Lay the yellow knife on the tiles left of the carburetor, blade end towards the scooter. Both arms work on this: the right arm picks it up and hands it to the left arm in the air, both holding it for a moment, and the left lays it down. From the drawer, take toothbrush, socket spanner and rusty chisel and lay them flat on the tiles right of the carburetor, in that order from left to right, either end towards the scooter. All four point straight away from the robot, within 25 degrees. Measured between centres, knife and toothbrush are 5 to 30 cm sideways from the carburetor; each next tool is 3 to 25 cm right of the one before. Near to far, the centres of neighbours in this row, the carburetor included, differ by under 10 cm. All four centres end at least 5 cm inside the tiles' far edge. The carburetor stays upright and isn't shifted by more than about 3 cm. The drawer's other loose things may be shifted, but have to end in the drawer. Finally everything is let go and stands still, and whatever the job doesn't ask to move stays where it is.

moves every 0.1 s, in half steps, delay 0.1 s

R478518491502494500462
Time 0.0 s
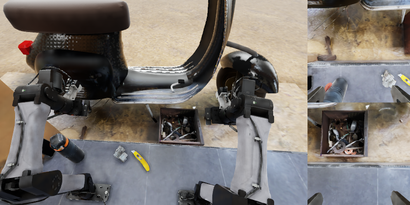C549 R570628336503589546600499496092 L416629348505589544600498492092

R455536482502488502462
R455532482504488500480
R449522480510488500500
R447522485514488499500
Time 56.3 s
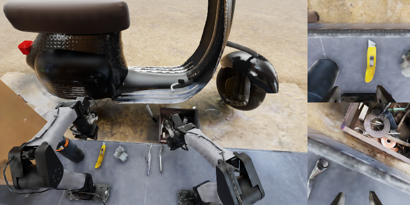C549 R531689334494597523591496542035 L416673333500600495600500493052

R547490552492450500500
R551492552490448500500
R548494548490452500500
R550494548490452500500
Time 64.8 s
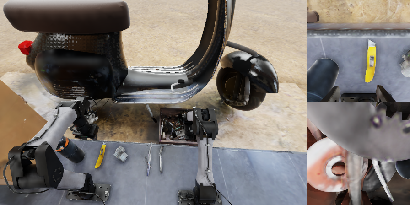C549 R564738361517597482503518598014 L416673333500600495600500493052

R548376504502500448490
R559346511502500462490
R551360514503498476490
R537388518505498484490
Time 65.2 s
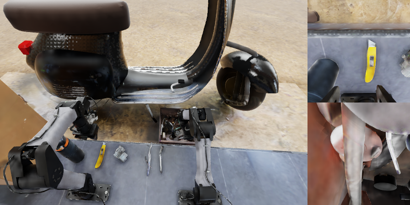C549 R568729359537591480506519598014 L416673333500600495600500493052

R525422521507498488490
R523440517505496488490
R523442517505496488490
R523442517505496488490
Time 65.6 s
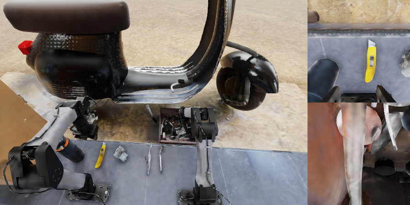C549 R569725359537590479507519598014 L416673333500600495600500493052

R523444519507496488490
R519454519508498492490
R505476516506498498490
R494498508
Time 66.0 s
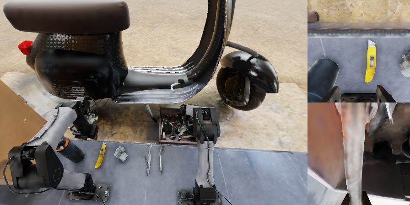C549 R572717361544588482508517598014 L416673333500600495600500493052

R490510498
R490512498
R490512498
R492512498
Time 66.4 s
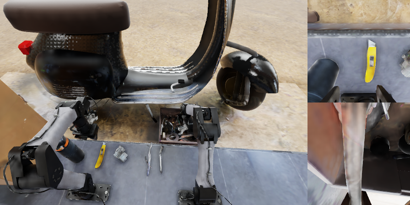C549 R573716362544588482507516598014 L416673333500600495600500493052

R494512498
R494512498
R494510498
R496510498
R498510498
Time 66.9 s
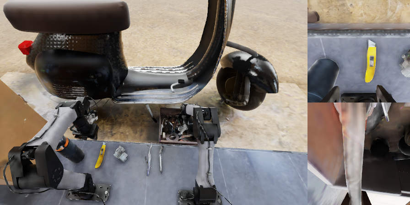C549 R572716362543588482507516598014 L416673333500600495600500493052

R498508498
R500508498
R500508498
R500508498
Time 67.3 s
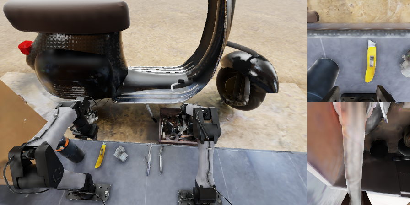C549 R572716362542589483507516598014 L416673333500600495600500493052

R500508496
R500506496
R500506494
R500504496
R500504496
R500504498
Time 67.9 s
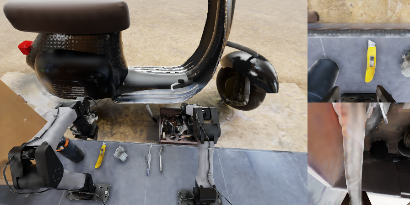C549 R572717362542589483507516598014 L416673333500600495600500493052

hold
hold
hold
hold
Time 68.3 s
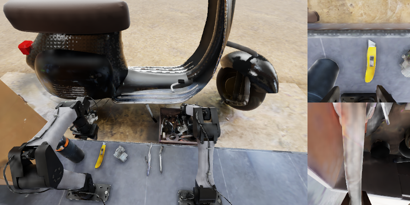C549 R572717361542589482507516598014 L416673333500600495600500493052

hold
R498474500504510502490
R498450498508522504490
R496418496512536505490
R494386498516546505490
R488364501524554505490
R488356497526558507490
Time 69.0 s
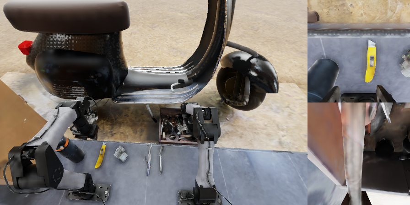C549 R570713360538590478519516597014 L416673333500600495600500493052

R481366479524560507490
R476382467522560509490
R468400455520560509490
R460410450522562509490
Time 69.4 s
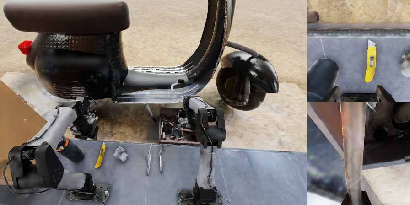C549 R567699358531593479542507591014 L416673333500600495600500493052

R451426434520562509490
R444440427518562509490
R434452425518558509490
R428462427520558509490
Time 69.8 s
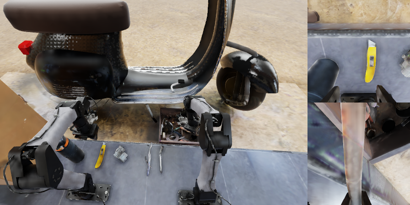C549 R562691349523595479564501577014 L416673333500600495600500493052

R443466449520546507490
R446472457522548507490
R444476461526550507490
R450478466524542507490
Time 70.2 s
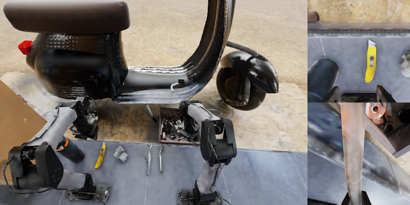C549 R554690338517596478578500562014 L416673333500600495600500493052

R444476465526544509490
R440478465528548509490
R448480468526542509490
R442480467527546511490
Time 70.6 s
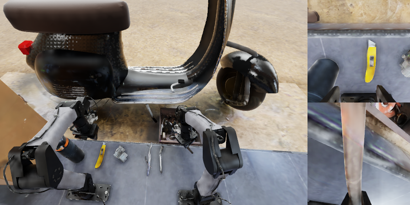C549 R546690328514597481587497548014 L416673333500600495600500493052

R440482465529550511490
R447484471525544511490
R442482467525546511490
R438484467527552513490
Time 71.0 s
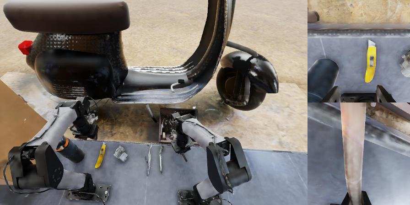C549 R539689320510599486594495533014 L416673333500600495600500493052

R447486473525544511490
R449494472525550513490
R451504480525552513490
R457506484523544513490
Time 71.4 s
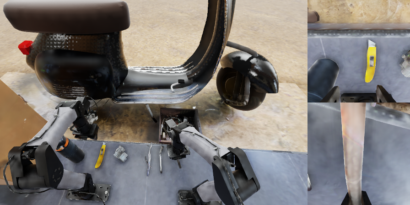C549 R532690312507599492599494516014 L416673333500600495600500493052

R464510498519534513490
R471514511519524513490
R475518513517518511490
R475516513515512511490
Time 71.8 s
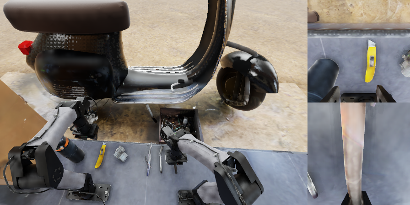C549 R529694308506600494600495504014 L416673333500600495600500493052

R475512515515510511490
R477510517513508511490
R479504515510506510490
R481504517508506508490
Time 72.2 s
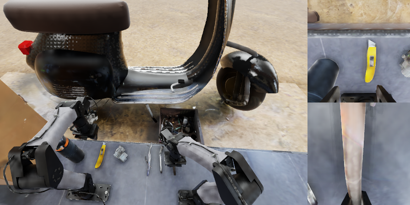C549 R528698307504600496600496502014 L416673333500600495600500493052

R483508515508506508490
R487512513508506508490
R487510513508506508490
R485504513508504508490
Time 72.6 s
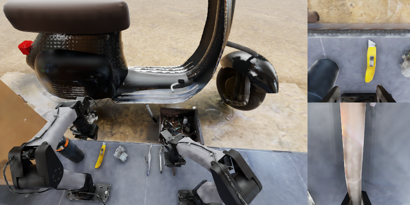C549 R528700307504600497600496501014 L416673333500600495600500493052

R485498515508504508490
R485496515508504508490
R487496513506504508490
R487496513506504508490
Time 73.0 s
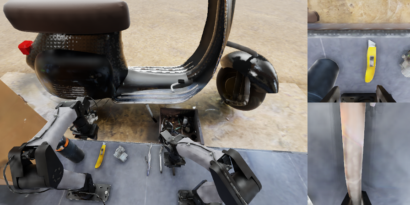C549 R527700308503600497600497501014 L416673333500600495600500493052

R488496511506504506490
R492496508504504504490
R494496504
R496496502
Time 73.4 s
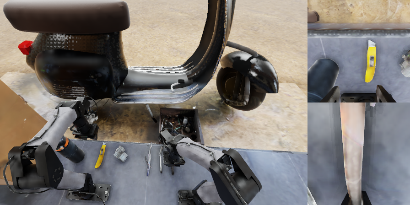C549 R526700309502600499600498499014 L416673333500600495600500493052

R498496502
R498496502
R498496502
R498496502
R498496502
R500496502
R500496502
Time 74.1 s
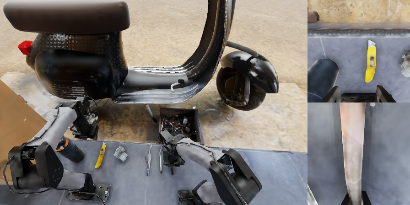C549 R526700309501600499600499499014 L416673333500600495600500493052

hold
hold
hold
R500498500500500500531
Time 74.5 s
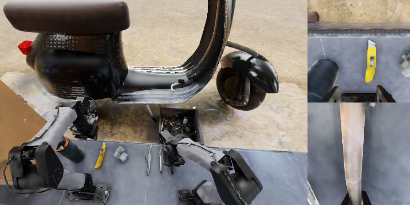C549 R526700309501600500600499499014 L416673333500600495600500493052

R500498500500500500531
R500500500500500500524
hold
hold
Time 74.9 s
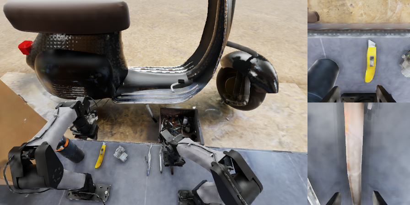C549 R526700309501600500600499499044 L416673333500600495600500493052

hold
R500476500
R502452500
R502416504506502500500
R506394506512504499500
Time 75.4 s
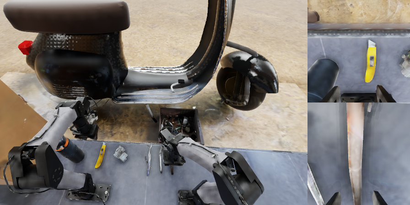C549 R525696310500600501600500499044 L416673333500600495600500493052

R514386501516506495500
R522390499518508491500
R528412497515510487500
R530430499513510485500
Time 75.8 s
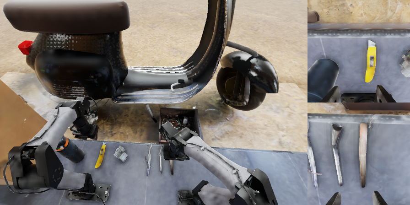C549 R524678312495599513600505498044 L416673333500600495600500493052

R526460497507508486500
R522480497503506488500
R518492499502504490500
R514492503502504494500
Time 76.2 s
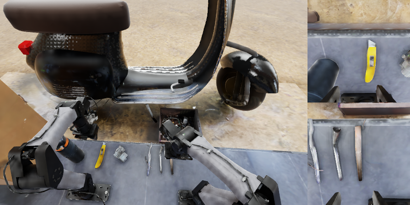C549 R526672312499599516600502495044 L416673333500600495600500493052

R510492506504502494500
R508492506504502496500
R506492506
R504494504
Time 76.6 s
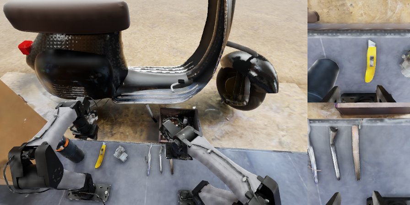C549 R527672312501599516600500495044 L416673333500600495600500493052

R502496504
R502500502
hold
hold
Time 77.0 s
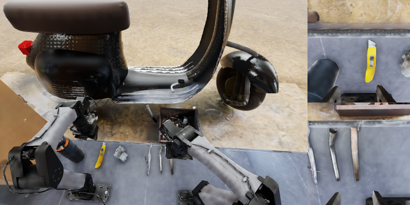C549 R527671312502599517600499494044 L416673333500600495600500493052

hold
hold
hold
hold
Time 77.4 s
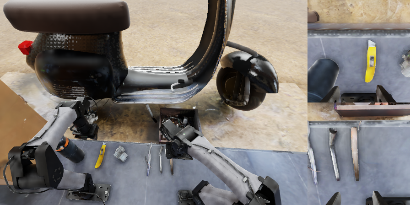C549 R527671312502598517600499494044 L416673333500600495600500493052

hold
hold
hold
hold
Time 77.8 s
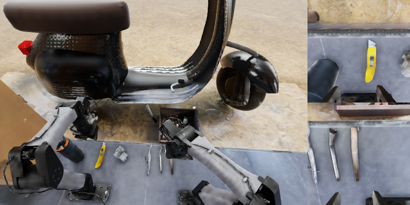C549 R527671312502598517600499494044 L416673333500600495600500493052

hold
hold
hold
hold
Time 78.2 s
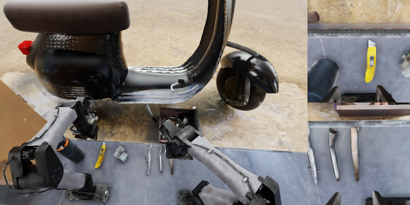C549 R527671312502598517600499494044 L416673333500600495600500493052

done
